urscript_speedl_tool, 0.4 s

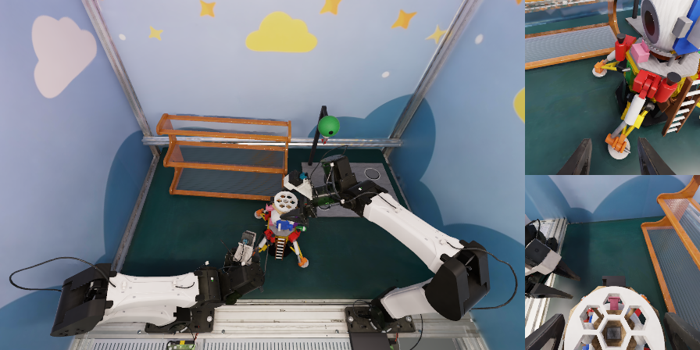R 82 621 407, -87 49 9, 11 0 99, 92. L -23 759 315, 28 48 83, 95 1 -32, 44. Camera 882, 2 77 64, 100 -2 0

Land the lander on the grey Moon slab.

speedl(in_tool([0.000, 0.000, 0.000, 0.00, 0.00, 0.00]), a=5) # right
rq_move(0) # right
speedl(in_tool([0.060, -0.104, -0.040, -0.37, 0.16, 0.12]), a=5) # left
rq_move(134) # left
